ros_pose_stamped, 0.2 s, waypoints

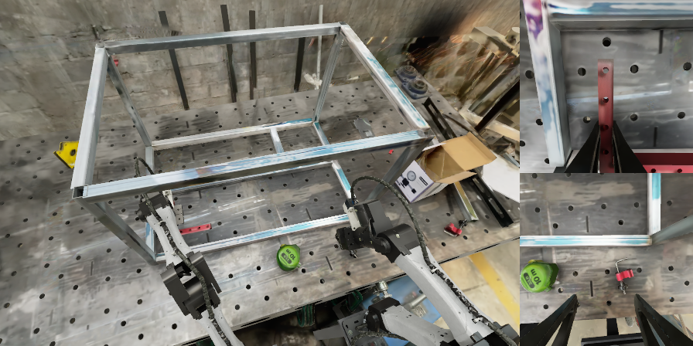R 252 -205 146, 40 -4 -91, -9 -100 0, 73. L 507 338 68, 29 -3 -96, -9 -100 1, 16. Camera 58 188 954, 52 -20 -83, -31 -95 3
right_pose: {position: {x: 0.2519, y: -0.2055, z: 0.1464}, orientation: {x: 0.977, y: -0.044, z: 0.207, w: 0.011}}
right_gripper: {position: 0.0732}
left_pose: {position: {x: 0.5075, y: 0.3377, z: 0.0676}, orientation: {x: 0.988, y: -0.042, z: 0.146, w: 0.010}}
left_gripper: {position: 0.0159}

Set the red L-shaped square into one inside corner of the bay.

right_gripper: {position: 0.0737}
left_pose: {position: {x: 0.5064, y: 0.3380, z: 0.0678}, orientation: {x: 0.988, y: -0.044, z: 0.148, w: 0.009}}
left_gripper: {position: 0.0000}
